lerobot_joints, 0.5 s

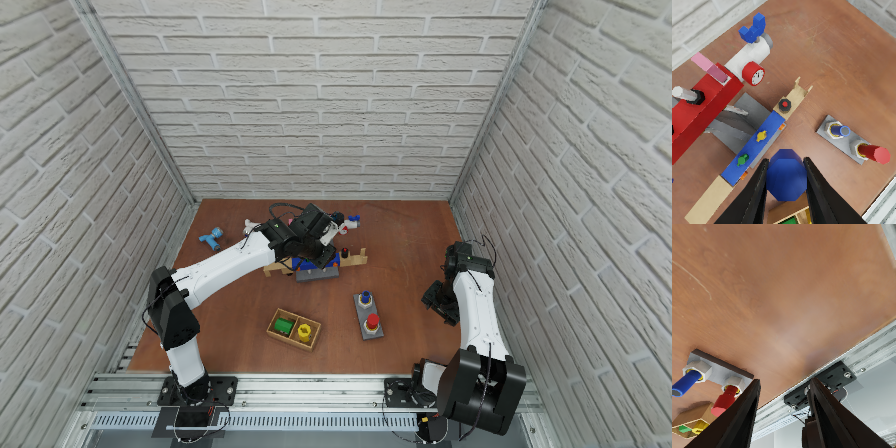R joints -15 69 57 -79 1 30, 172 -355 130, 0 0 -100, -71 -70 0, 50. L joints -48 106 99 -50 -3 -4, 324 -44 202, 41 -38 -83, -68 -73 0, 33. Camera -140 -73 889, 64 1 -77, 1 -100 0
{"right_j1.pos": -15.1, "right_j2.pos": 68.6, "right_j3.pos": 57.3, "right_j4.pos": -78.5, "right_j5.pos": 0.6, "right_j6.pos": 29.5, "right_grip.pos": 57, "left_j1.pos": -48.0, "left_j2.pos": 106.3, "left_j3.pos": 99.3, "left_j4.pos": -49.7, "left_j5.pos": -3.1, "left_j6.pos": -4.3, "left_grip.pos": 37}

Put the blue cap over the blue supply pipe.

{"right_j1.pos": -15.1, "right_j2.pos": 68.6, "right_j3.pos": 57.3, "right_j4.pos": -78.5, "right_j5.pos": 0.6, "right_j6.pos": 29.5, "right_grip.pos": 57, "left_j1.pos": -62.0, "left_j2.pos": 121.4, "left_j3.pos": 106.5, "left_j4.pos": -44.9, "left_j5.pos": -7.1, "left_j6.pos": -12.3, "left_grip.pos": 0}
